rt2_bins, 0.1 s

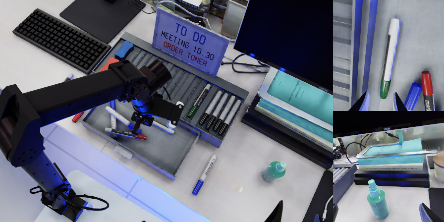R 241 -256 164, 98 19 -8, 18 -97 -17, 88. L 324 191 87, 17 -7 -98, -98 -13 -16, 26. Camera 25 -26 867, 38 21 -90, 48 -88 0

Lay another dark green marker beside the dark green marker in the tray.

0 128 128 128 128 128 128 0 127 130 127 128 128 123 178
